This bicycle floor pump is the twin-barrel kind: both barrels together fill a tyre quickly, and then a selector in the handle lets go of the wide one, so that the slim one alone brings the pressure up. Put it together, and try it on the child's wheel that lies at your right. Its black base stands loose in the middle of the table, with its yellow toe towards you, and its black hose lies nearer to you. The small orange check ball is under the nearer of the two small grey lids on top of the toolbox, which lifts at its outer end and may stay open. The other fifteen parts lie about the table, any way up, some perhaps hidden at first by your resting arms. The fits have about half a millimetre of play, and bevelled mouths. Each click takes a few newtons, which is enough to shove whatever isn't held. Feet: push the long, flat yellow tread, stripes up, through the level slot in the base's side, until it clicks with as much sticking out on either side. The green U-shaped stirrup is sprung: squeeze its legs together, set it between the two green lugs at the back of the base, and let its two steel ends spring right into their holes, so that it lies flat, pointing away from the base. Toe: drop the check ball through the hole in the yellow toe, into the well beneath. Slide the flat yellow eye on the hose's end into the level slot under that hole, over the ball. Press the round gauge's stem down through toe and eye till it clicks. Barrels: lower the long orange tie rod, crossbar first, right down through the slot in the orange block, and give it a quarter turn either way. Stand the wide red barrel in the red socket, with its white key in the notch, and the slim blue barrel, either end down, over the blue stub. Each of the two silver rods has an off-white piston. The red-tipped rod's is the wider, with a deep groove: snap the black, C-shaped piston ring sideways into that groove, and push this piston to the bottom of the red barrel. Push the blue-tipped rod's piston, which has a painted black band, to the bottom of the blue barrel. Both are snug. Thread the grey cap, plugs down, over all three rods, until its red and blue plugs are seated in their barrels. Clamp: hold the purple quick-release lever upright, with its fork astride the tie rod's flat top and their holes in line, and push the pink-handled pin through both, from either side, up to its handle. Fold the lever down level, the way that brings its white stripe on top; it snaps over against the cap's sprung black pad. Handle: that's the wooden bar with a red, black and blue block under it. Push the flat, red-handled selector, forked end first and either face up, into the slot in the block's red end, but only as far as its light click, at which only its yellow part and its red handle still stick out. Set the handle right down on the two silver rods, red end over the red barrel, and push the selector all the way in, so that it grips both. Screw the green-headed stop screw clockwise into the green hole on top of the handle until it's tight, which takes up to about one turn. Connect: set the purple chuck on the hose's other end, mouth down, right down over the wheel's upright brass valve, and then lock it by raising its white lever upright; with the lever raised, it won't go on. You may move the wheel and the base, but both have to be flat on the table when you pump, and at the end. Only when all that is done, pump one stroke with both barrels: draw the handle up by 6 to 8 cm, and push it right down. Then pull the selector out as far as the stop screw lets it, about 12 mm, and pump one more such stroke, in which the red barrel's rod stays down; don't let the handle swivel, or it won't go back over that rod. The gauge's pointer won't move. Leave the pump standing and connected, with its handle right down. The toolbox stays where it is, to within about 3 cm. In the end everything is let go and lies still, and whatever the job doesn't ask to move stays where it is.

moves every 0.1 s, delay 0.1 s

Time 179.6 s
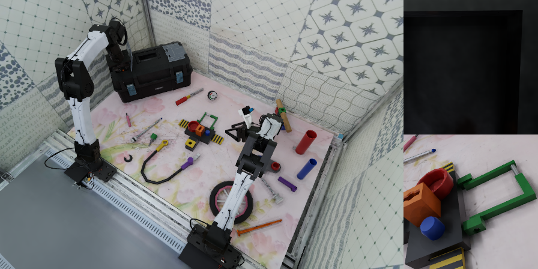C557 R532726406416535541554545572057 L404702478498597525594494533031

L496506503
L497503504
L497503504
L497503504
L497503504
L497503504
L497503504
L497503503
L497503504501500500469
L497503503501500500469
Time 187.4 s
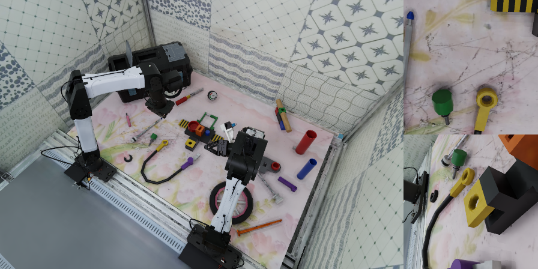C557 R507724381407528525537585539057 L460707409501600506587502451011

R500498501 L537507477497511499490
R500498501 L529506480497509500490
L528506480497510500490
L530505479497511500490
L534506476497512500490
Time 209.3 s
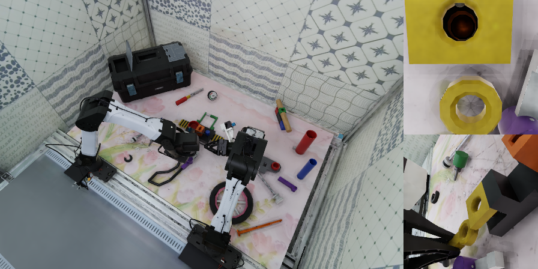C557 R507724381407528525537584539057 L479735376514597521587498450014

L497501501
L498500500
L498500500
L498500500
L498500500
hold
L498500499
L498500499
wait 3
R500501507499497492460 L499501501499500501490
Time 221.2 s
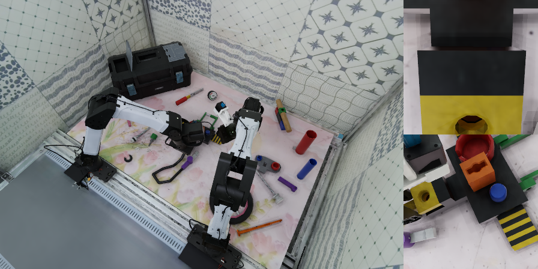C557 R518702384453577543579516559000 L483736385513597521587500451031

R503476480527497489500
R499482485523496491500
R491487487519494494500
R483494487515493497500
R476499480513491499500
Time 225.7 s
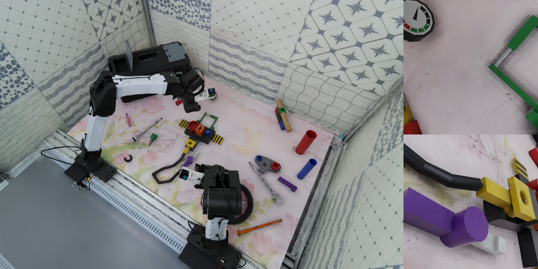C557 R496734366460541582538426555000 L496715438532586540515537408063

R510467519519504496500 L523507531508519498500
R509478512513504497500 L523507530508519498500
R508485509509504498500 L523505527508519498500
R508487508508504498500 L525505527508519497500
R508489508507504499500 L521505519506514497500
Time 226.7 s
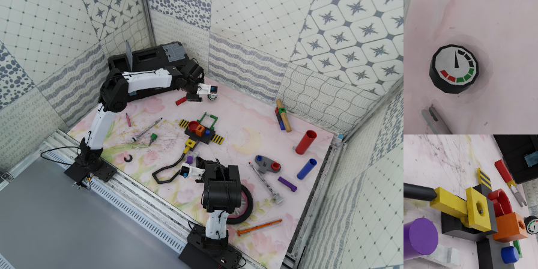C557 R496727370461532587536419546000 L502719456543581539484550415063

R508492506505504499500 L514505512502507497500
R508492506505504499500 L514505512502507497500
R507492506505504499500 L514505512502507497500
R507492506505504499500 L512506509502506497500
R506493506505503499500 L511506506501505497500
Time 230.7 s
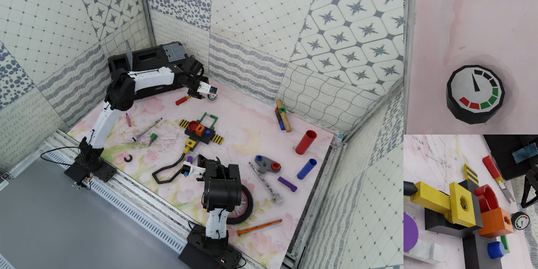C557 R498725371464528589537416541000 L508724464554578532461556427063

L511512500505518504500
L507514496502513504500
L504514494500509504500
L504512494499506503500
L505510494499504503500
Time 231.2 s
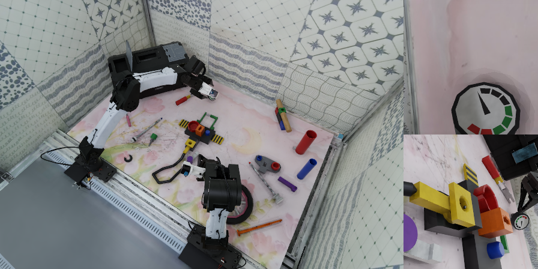C557 R498725371464528589537416541000 L512727466557577528451559436063

L505510494498503502500
L504511495498502502500
L501510494498502503500
L500508494498502503500
L499505493498502502500
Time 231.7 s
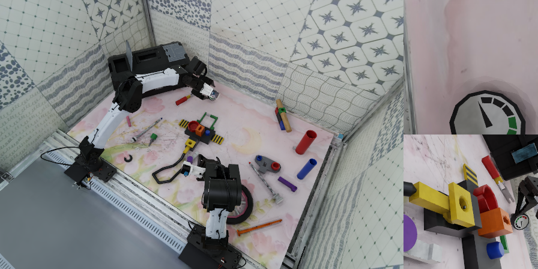C557 R498725371464528589537416541000 L513729466557577527450559436063

L499504493499502502500
L499504493499502502500
L499504493499502502500
L499504493499502502500
L499504493499502502500
L499504493498502502500
L499504494498501502500
L499504494
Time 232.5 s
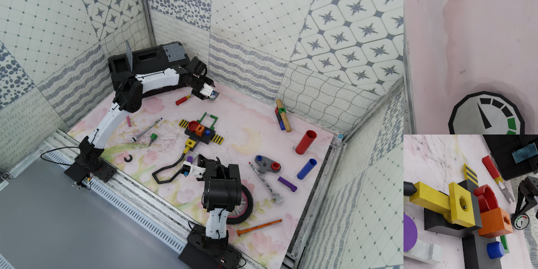C557 R498725371464528589537416541000 L513729466557578527450559437063

L499503494
L499503495
L499503495
L499503495
L499503495
L499503495
L499503495
L499503495
L500503495
L499503495
L500503495
L500503495
L500502495
L500502495
L500503495
L501505495
L501506495
L501507495
L501507495
L501507495
L502509496
L504511497
L505513498
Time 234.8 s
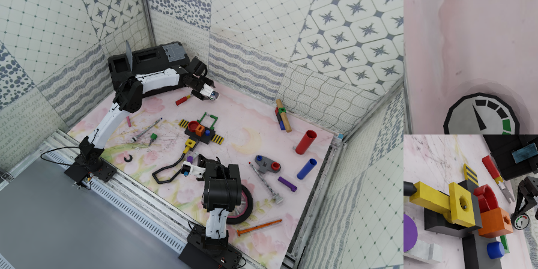C557 R498725371464528589537416541000 L513730465557578526449558436063

L506512500
L507507502
L508502503
L508500503
L508502502
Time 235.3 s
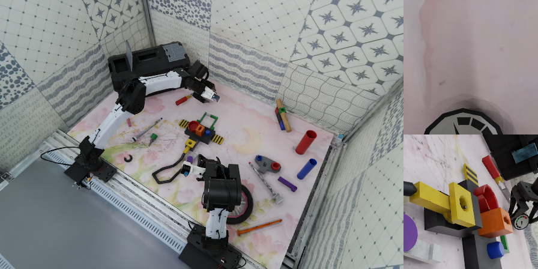C557 R498725371464528589537416541000 L515735466556579526448557436063

L505503501
L503503500
hold
hold
hold
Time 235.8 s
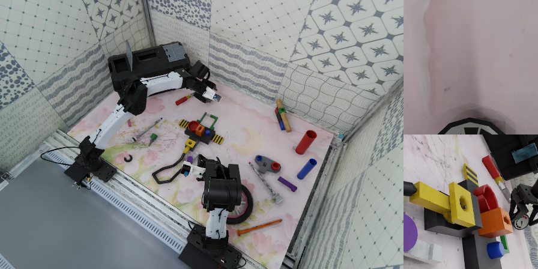C557 R498725371464528589537416541000 L516735466556578526449558437063

hold
hold
hold
hold
hold
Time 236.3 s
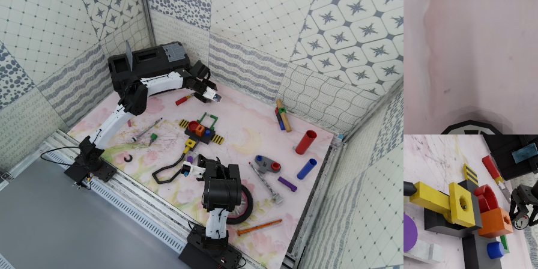C557 R498725371464528589537416541000 L517736466556579525448557436063

hold
hold
L500500500500500501460
L500500500500500501460
L499500500501500500460
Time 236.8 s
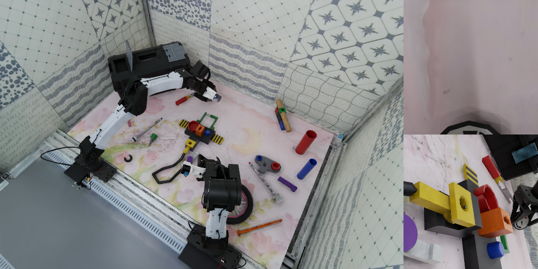C557 R498725371464528589537416541000 L517736466556579525448557436049

L499500500501500500460
L499500500501500500460
hold
hold
hold
L498500500
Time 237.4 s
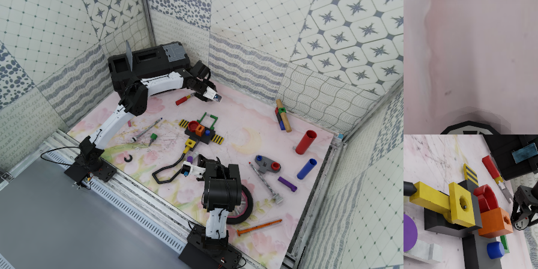C557 R498725371464528589537416541000 L517736466557578526449558436049

L497500499
L497500499
L497500499
L497500499
L497500499
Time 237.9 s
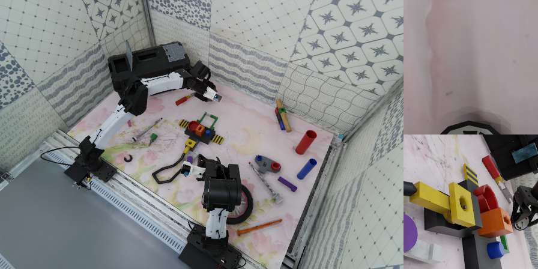C557 R498725371464528589537416541000 L517736466557578526449558436049

L497500499
L497500499
L497500499
L497500499
L497500499
L497500499
L498500499
L498500499
L497500499
L497500499
L497500499
L497500499
L498500499
L497500499
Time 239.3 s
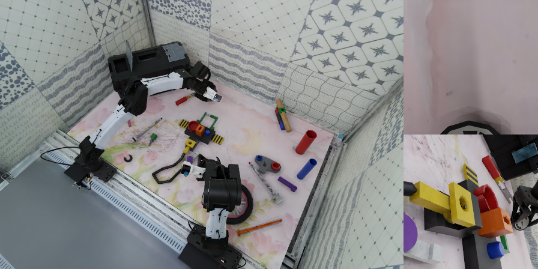C557 R498725371464528589537416541000 L517736466557578526449558437049

L498500499
L498500499
L496482500
L494464501
L490457498
L491452498
L489453490501499496490
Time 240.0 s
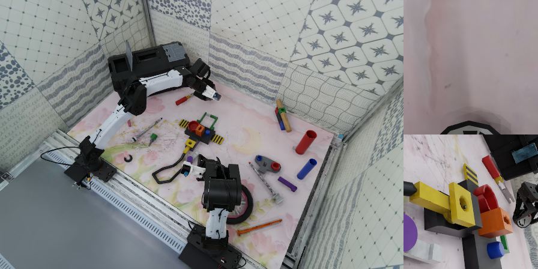C557 R498725371464528589537416541000 L514732464553581523447554435049

L488451484500499493490
L490449476497497488490
L498446472495495483490
L504448472494495480490
L507449470492494479490
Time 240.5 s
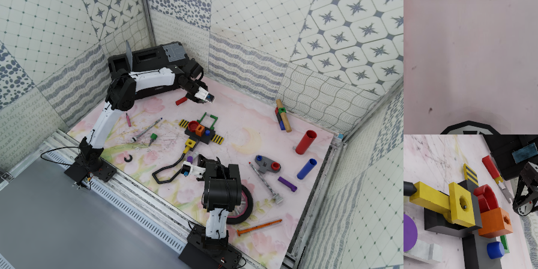C557 R498725371464528589537416541000 L505727452552583517450547427049

L507451468491494478490
L506454470490494479490
L506452469490494478490
L507451469490493477490
L506453470490494478490
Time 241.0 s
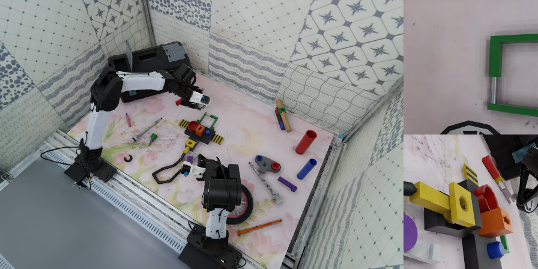C557 R498725371464528589537416541000 L500721437561578510463540416049

L506452468490494478490
L506452468489493478490
L505454469489494479490
L505455468489494478490
L504456467488493477490
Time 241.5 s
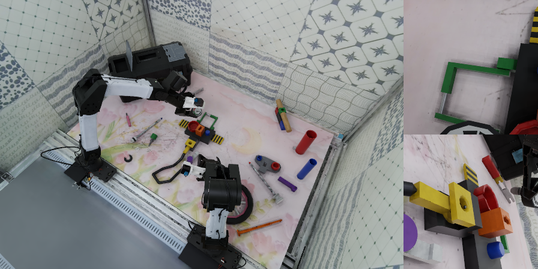C557 R498725371464528589537416541000 L496716422570571504476529408049

L504459469489494479490
L504459468489494478490
L505459468489493477490
L504463470489493478490
L504467469489493478490
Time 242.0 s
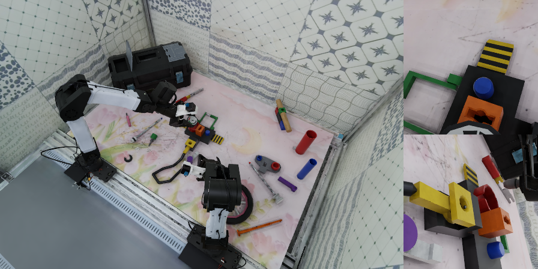C557 R498725371464528589537416541000 L490714405578562500488515402049

L505470472489493478490
L504473473489493478490
L508469487494494481490
L511471495497494482490
L513473499499494482490
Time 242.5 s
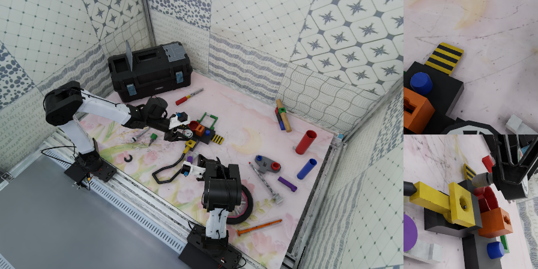C557 R498725371464528589537416541000 L487716393584554496495501400049

L510479497499495484490
L509481497499496485490
L512476502501496486490
L513478506502497488490
L513481507502498489490
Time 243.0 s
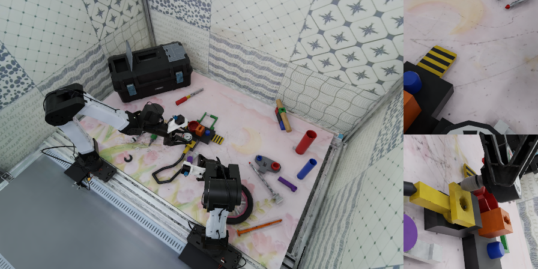C557 R498725371464528589537416541000 L487717390588548498499497400049

L511487508502498491490
L510492507502498492490
L509493507503499492490
L510491508503499492490
L510486508503499492490
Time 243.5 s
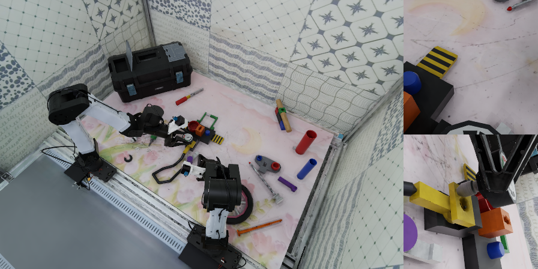C557 R498725371464528589537416541000 L487720390589546498499497400049

L510485507503499493490
L509485507503499493490
L509485507503499493490
L509485507503499493490
L509485507503499493490
L508485507503499493490
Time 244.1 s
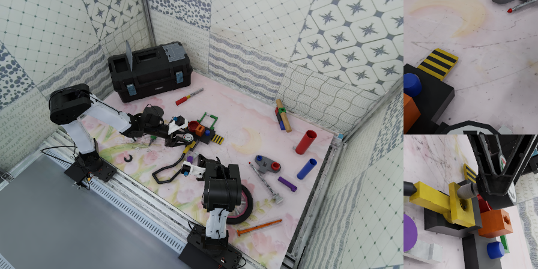C557 R498725371464528589537416541000 L487719390589545498499497400049

L508486506502499494490
L507487506502499495490
L507488505502499495490
L507488506502499495490
L507488506502499495490
L507488506502499495490
L507488505502499495490
L507488505502499495490
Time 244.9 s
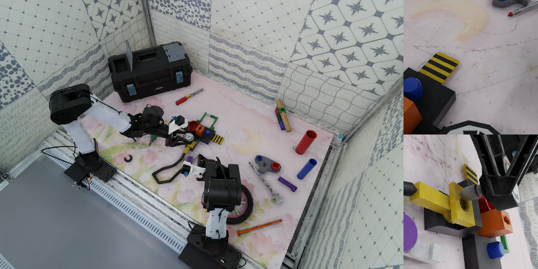C557 R498725371464528589537416541000 L488719391590544499500498400049

L506489505502499496490
L506490504501499496490
L505490504501500496490
L506490504501500496490
L505490504501500496490
L506491503501500496490
L506490503501500496490
L505491503501500497490
L505490503501500497490
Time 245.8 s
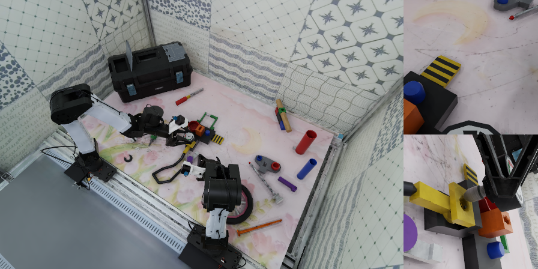C557 R498725371464528589537416541000 L488718391590543499500498400049

L505491503501500497490
L505493503501500495490
L504495503502500494490
L504497503502500493490
L503499503502500493490
L504495504502500494490
L503493504501500495490
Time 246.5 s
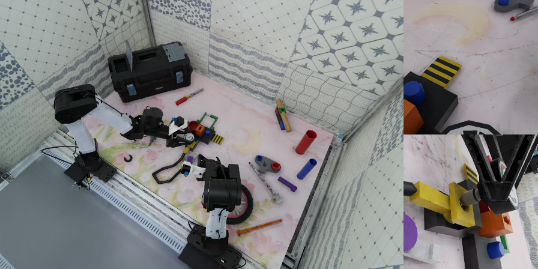C557 R498725371464528589537416541000 L489720391592540500500500400049

L502492503501500496490
L502493503501500496490
L503493502501501497490
L503493502501501497490
L503493502501501497490
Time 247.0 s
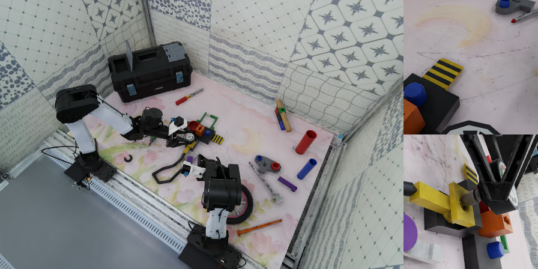C557 R498725371464528589537416541000 L488720391592539500500500400049

L503493502500501497490
L503493502500501497490
L503493502501501497490
L503493502501501497490
L503493502501501497490
L503493502501501497490
L503493502500501497490
L503494501
L503495500
L503495500
L503496500
L503496500
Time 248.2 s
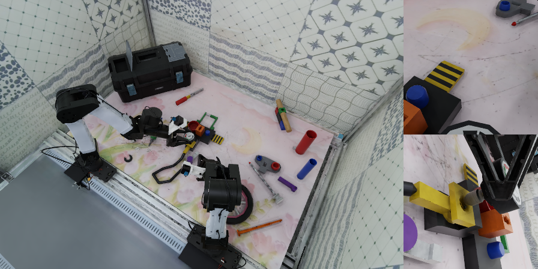C557 R498725371464528589537416541000 L489719392592538500500500400049

L502496500
L503496500
L503496500
L502496500
L502496500
L502496500
L503498500
L503500499
L502502499
L502502498
L501504498500500500490
L500507498
L498510499499500502490
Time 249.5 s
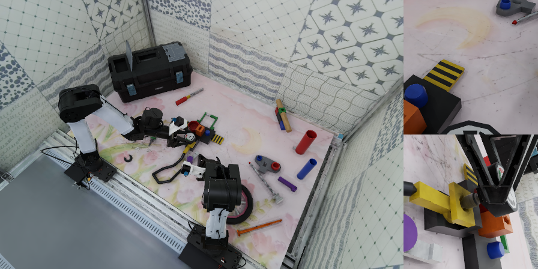C557 R498725371464528589537416541000 L489721392593538500500500400049

L497512500
L497514500499499503490
L496516499499499504490
L495519499499499505490
L494522500498499506490
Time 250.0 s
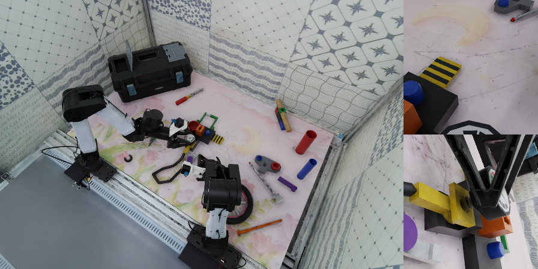C557 R498725371464528589537416541000 L489723391593538499499500400049

L492524499498499508490
L489527498497499509490
L487529497497499510490
L486533496496499512490
L485535496496499513490
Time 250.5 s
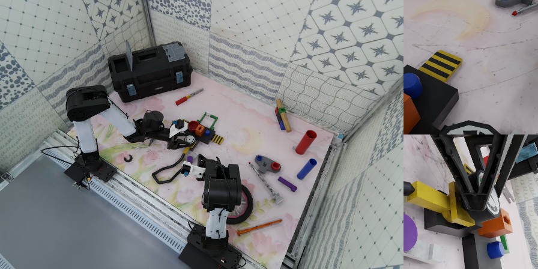C557 R498725371464528589537416541000 L489726391592539499499499400049

L485535496496499513490
L484538495495499514490
L484538495495499514490
L482540495495499516490
L481543495495499517490
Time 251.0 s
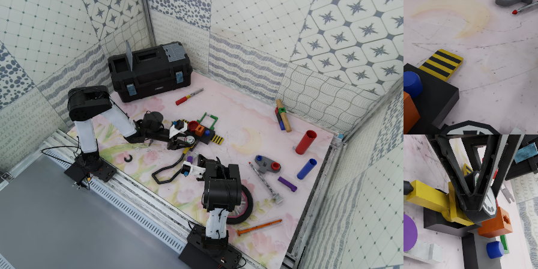C557 R498725371464528589537416541000 L489726391593538499499500400049

L480546494494499518490
L479548494494499519490
L479548494494499519490
L478548494494499519490
L478548494494499519490
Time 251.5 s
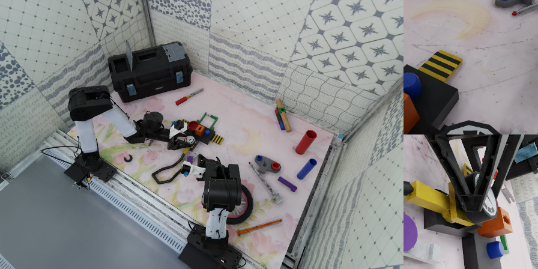C557 R498725371464528589537416541000 L489726391593537499499500400049

L478548494494499519490
L478548494493499520490
L478548494493499520490
L478548494493499520490
L478548494494498520490
L484536496495499515490
L489524497497500510490
L495512498498500505490
L500500500500500500490
L500501500500500500522
